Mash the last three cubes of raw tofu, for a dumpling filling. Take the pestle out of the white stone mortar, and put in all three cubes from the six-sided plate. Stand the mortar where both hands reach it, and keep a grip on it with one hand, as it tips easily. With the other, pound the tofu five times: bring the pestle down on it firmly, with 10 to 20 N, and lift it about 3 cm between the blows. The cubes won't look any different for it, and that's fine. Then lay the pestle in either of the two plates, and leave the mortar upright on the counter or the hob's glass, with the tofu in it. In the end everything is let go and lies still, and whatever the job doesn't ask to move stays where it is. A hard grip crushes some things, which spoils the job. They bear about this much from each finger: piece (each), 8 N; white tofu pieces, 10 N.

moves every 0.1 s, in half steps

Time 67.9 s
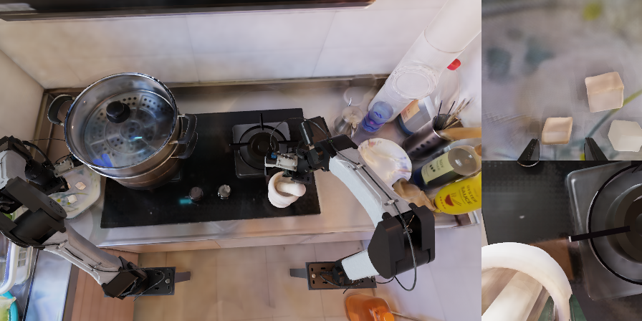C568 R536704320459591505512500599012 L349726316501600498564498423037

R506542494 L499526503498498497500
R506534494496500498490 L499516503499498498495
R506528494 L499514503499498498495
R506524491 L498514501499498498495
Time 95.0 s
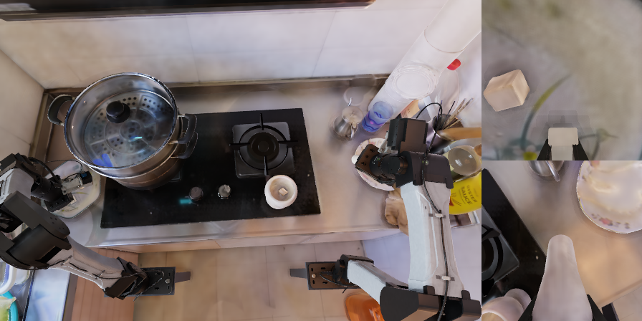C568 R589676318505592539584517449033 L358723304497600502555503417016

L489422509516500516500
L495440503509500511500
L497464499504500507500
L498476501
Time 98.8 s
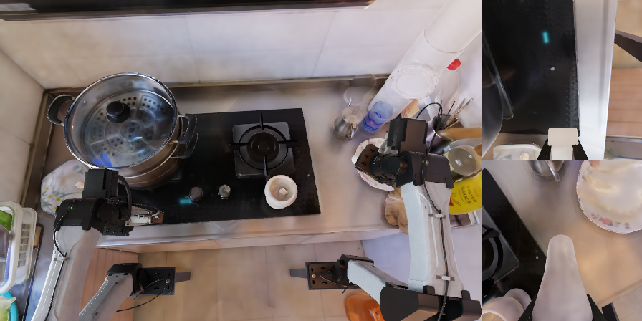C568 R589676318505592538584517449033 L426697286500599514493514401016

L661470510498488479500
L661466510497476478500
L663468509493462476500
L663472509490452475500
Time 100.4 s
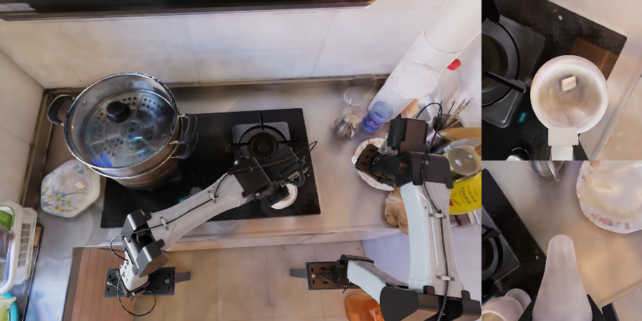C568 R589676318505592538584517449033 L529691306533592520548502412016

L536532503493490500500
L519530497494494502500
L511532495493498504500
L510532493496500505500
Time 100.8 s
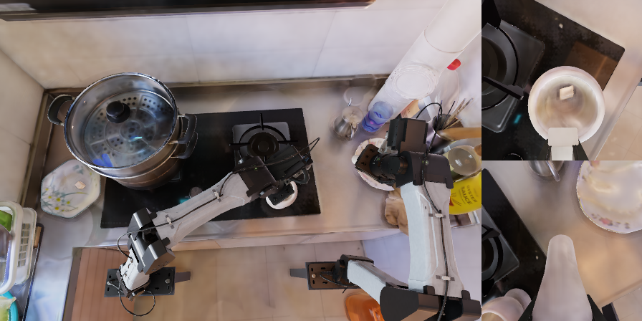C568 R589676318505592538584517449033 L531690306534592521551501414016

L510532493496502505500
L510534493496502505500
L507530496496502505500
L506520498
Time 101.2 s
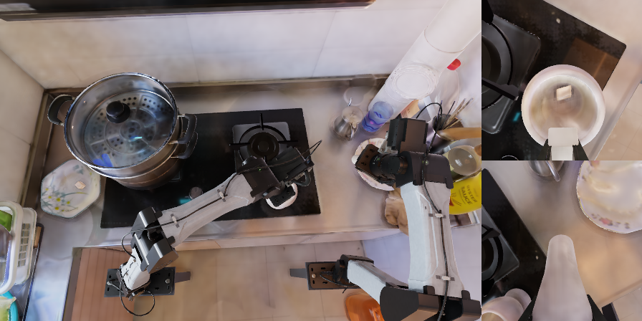C568 R589676318505592538584517449033 L532693306532593519551500414016

L503508501
hold
hold
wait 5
L507508503
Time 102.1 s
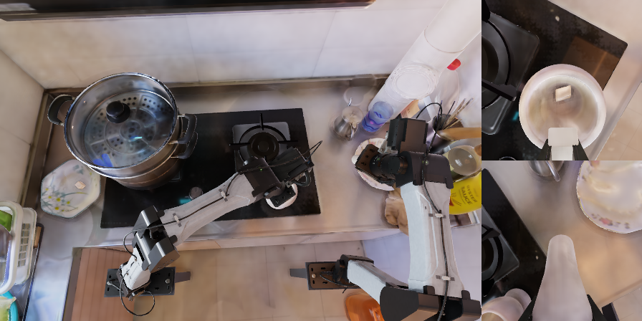C568 R589676318505592538584517449033 L532695306531593519551500414016

L511520505498500501500
L520546508496500505500
L527570511494500509500
L528582513495500511500
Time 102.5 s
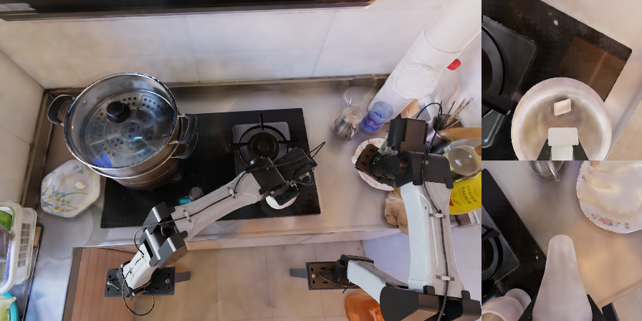C568 R589676318505592538584517449033 L536701308530594518551500414016

L525580512495500511500
L517556508497500507500
L510536508
L503514505
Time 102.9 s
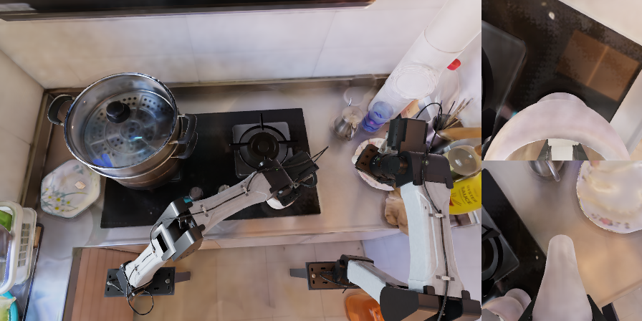C568 R589676318505592538584517449033 L539711309527595516550500414016

L501504502
L498506501499500503512
L498508501498500504512
L497510499498500504506
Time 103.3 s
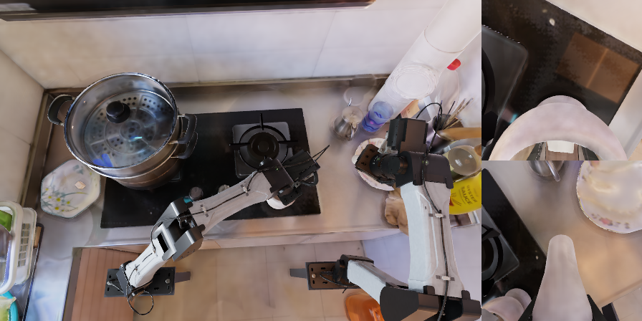C568 R589676318505592538584517449033 L540710309528595516550500414027

L494514499
L493514497
L493512497
L493512497
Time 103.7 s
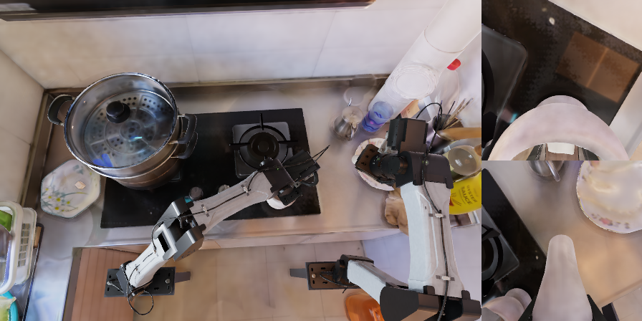C568 R589676318505592538584517449033 L539710309528595516550500414027

L494510499
L494504499
L496502498
L497502499
hold
L494492499
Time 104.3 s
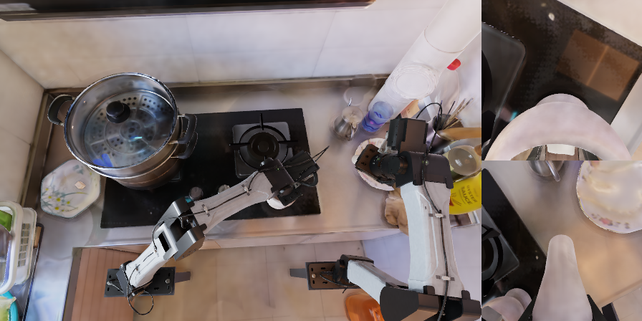C568 R589676318505592538584517449033 L539711309527595515550500414027

L493482497502500499500
L491450497504500492500
L487420495508500487500
L484390491511498481500
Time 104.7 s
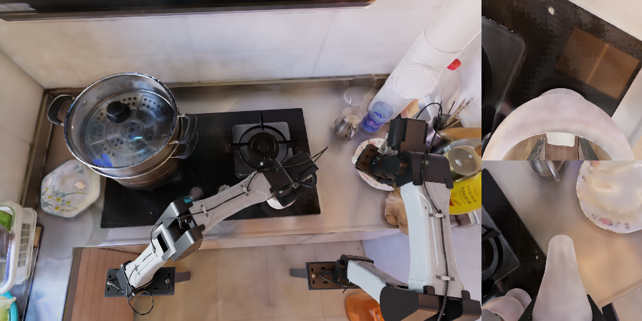C568 R589676318505592538584517449033 L538709308526595515550500414027

L486362493515498476500
L481370489515500476500
L473394485512500482500
L454418475508500490500
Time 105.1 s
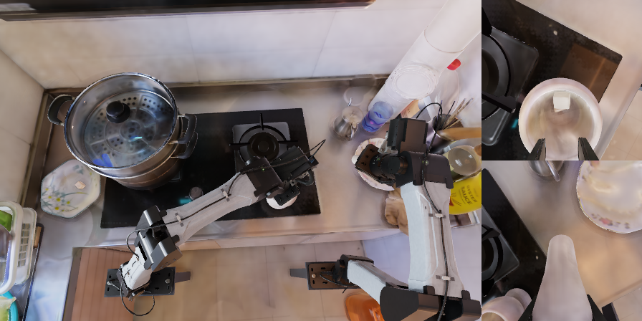C568 R589676318505592538584517449033 L535694307535591520550500414027

L437430468506500494500
L407436459503500498500
L383436455504500499500
L360450459505502504500
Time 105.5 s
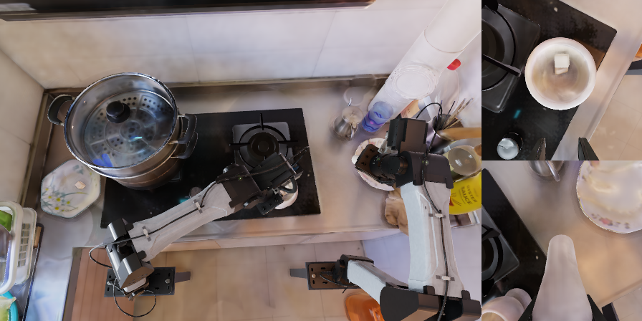C568 R589676318505592538584517449033 L521686298534592520550500413027

L345468467506504508500
L333490475504506514500
L332502476504510517500
L332510476505514518500
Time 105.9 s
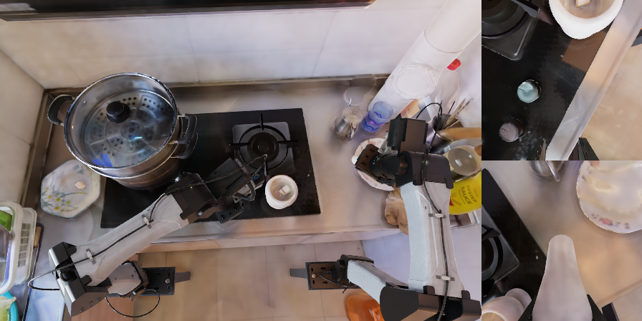C568 R589676318505592538584517449033 L493685293526595519549504413027

L331514478506518520500
L331522478505522521500
L332528480504526524500
L332534480502530525505
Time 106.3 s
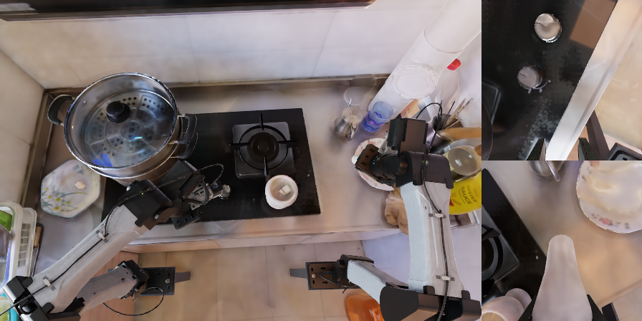C568 R589676318505592538584517449033 L464689290514598516543509410028

L333538477502534525505
L333542475498532523500
L335544473496530522500
L339546468492524520500
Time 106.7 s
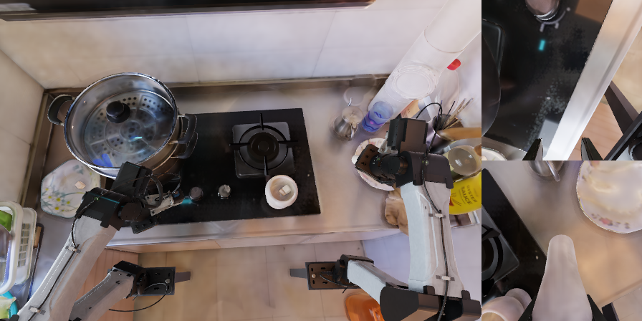C568 R589676318505592538584517449033 L438695288505599513538511408032

L343544463490520517500
L347538456489512512500
L351532451492508510500
L355526456493506507500
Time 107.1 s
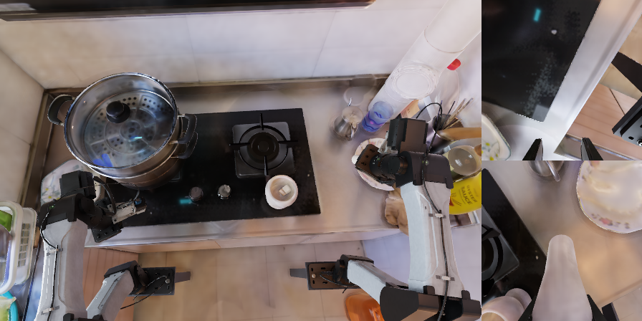C568 R589676318505592538584517449033 L408701280498600506545506411032

L357524463493504504500
L358522489492510503500
L353512514497514502500
L353506553502514506505
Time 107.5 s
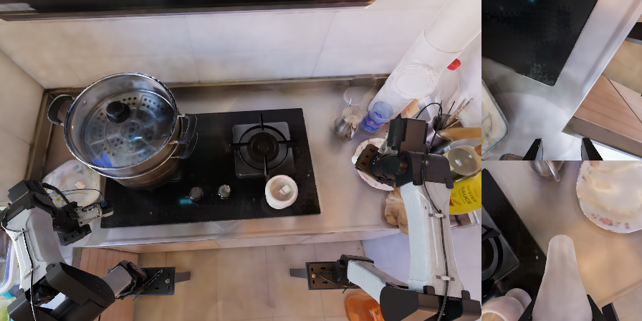C568 R589676318505592538584517449033 L384706279500600500548500412033

L356508573503512508505
L375510594506502506500
L389512604508492502500
L422514603515472497500
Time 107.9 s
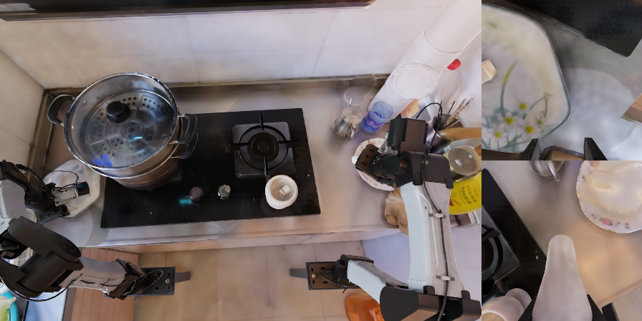C568 R589676318505592538584517449033 L364710295500600501547501412036

L449516604520458491500
L482518592525446483500
L501518591528440481500
L508514577528446481500
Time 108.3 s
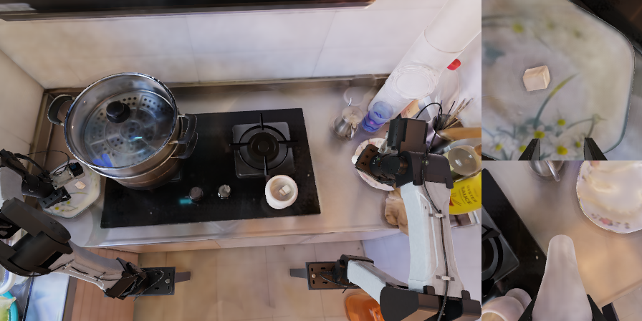C568 R589676318505592538584517449033 L359716308505599511566505425036

L502506568529450485500
L500498546520466491500
L503494527512480492500
L507496514506490494500
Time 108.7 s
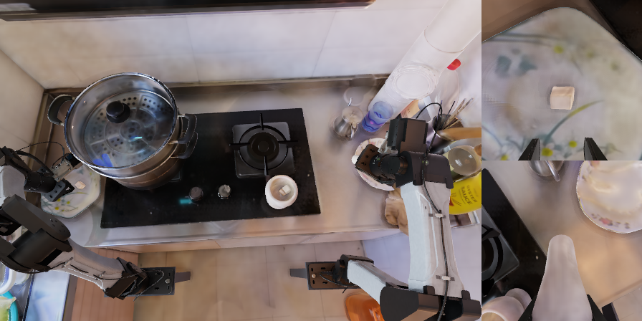C568 R589676318505592538584517449033 L359717313506598520578508438036

L503496512505494497500
L503496512506496498500
L502494511
L501496509
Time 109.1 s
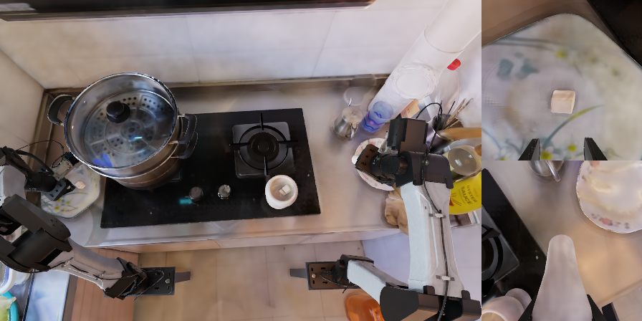C568 R589676318505592538584517449033 L360717314507597521579508439036

L502496506
L501496504
hold
hold
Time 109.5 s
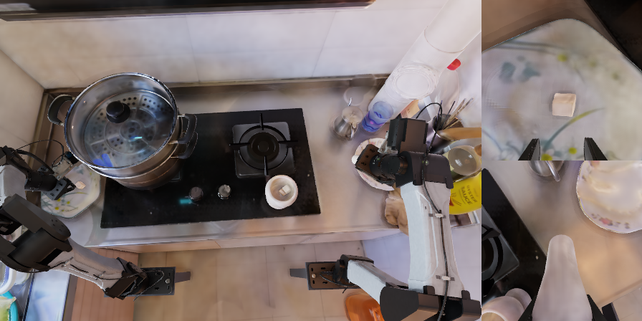C568 R589676318505592538584517449033 L360717315507597522579508440036

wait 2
L500506500497502499500
L501516504496502498500
L503534508493506493500
L503552512489508491500
L504558509488508489500
L507552507489508491500
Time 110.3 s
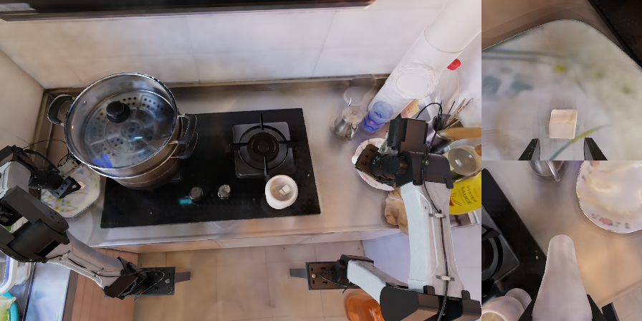C568 R589676318505592538584517449033 L361724317512598517579502438036

L503536505491508494500
L501524504495508496500
L500516500496506498495
L501512497497506499495
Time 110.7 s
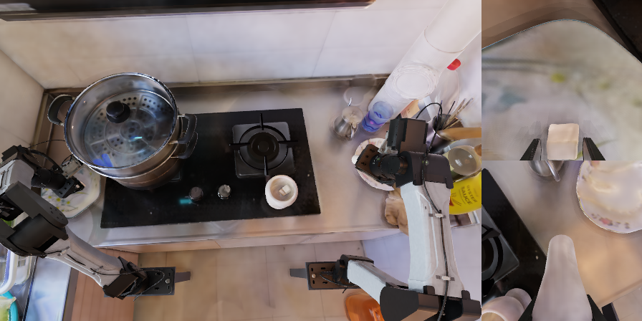C568 R589676318505592538584517449033 L361727318514598515578499437033

L499510498497504499495
L501510497497504499495
L501510497497504499495
L502510496496504498495
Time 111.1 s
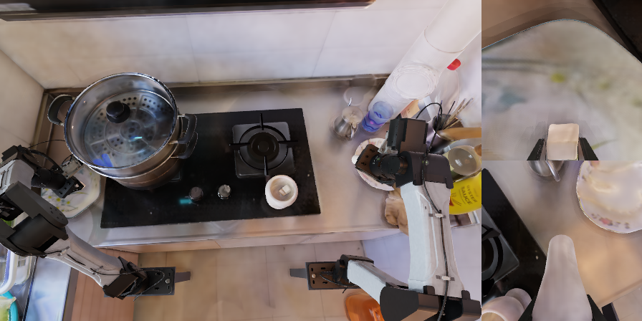C568 R589676318505592538584517449033 L361728318514598515578499437026

L502510496496504498495
L499508498497504499495
L500504500498504501495
L500502500500502500495
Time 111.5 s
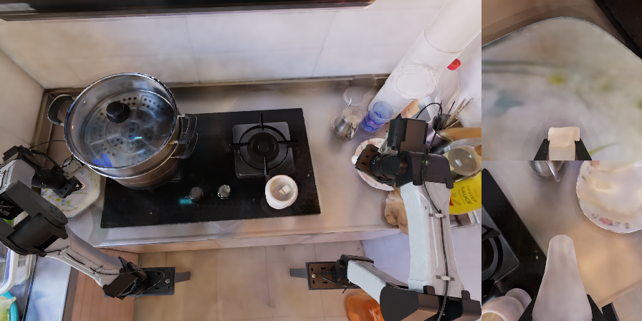C568 R589676318505592538584517449033 L361729318515598515577498436019

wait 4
L501496497
L501492494501500502500
L498474494504498507500
L494456492509498511500
L492432491513496515500
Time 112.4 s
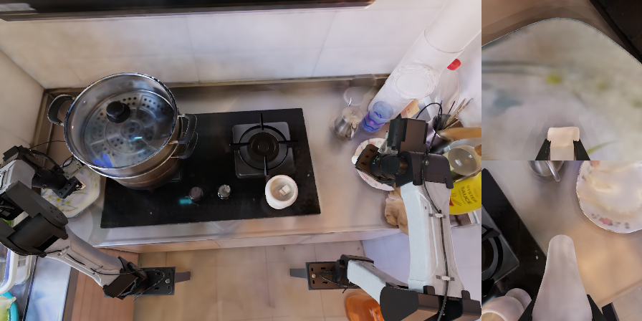C568 R589676318505592538584517449033 L361727317514598515576499435017

L486412490517494518500
L488418489516494516500
L494436484509496511500
L499464481503496505500
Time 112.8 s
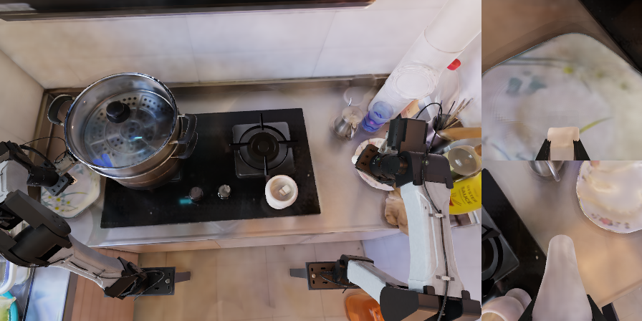C568 R589676318505592538584517449034 L360717319507597522576510436017

L498478482502496503500
L498482482
L498482482
L498482482
L498482482
